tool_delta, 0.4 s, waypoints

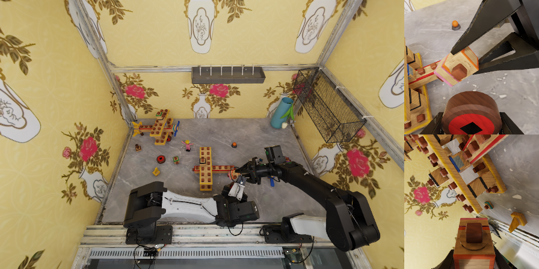R 163 730 368, -88 47 10, 35 77 -53, 31. L 134 733 297, 27 54 79, 91 12 -40, 51. Camera 882, -1 76 65, 100 2 0

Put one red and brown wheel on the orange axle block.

R486516507494491505469 L507493495501501500458
